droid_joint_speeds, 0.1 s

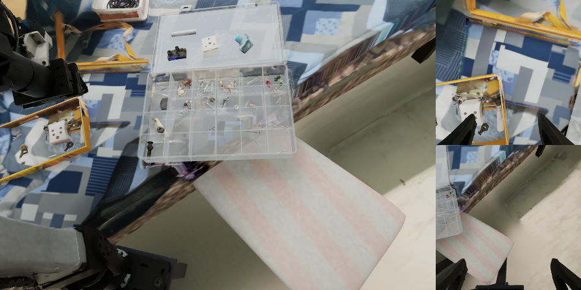R joints -12 77 98 -83 -6 -10, 278 -273 325, 47 0 -88, -1 -100 -1, 93. L joints 33 91 60 -37 4 8, 305 415 103, 35 15 -93, 41 -91 1, 71. Camera 54 -6 559, 37 17 -91, 20 -97 -10

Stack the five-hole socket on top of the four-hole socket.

[0.00, 0.00, 0.00, 0.00, 0.00, 0.00, 0.00, 0.41, -0.15, -0.32, 0.22, 0.16, 0.24, 0.23]
